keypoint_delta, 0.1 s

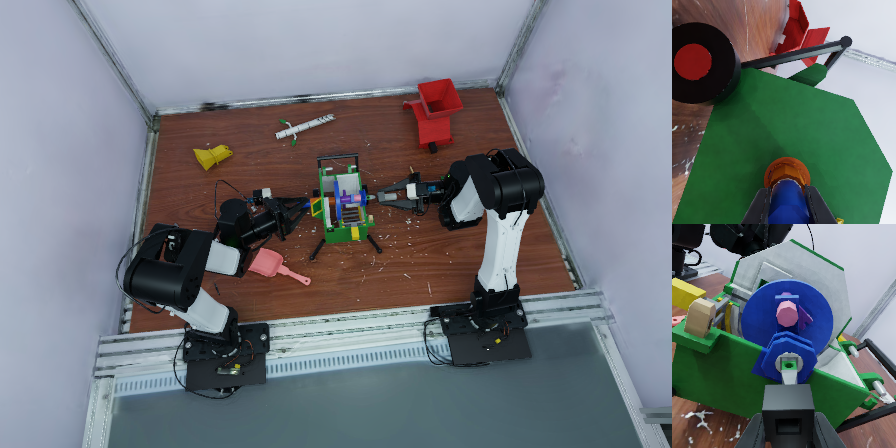R 104 827 504, -100 1 -9, -8 -43 90, 24. L -98 816 477, 81 15 56, -3 -95 30, 18. Camera 936, -2 89 46, 100 2 0

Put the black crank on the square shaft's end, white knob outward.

R498499501498491522502511480 L500500500500517494499483505
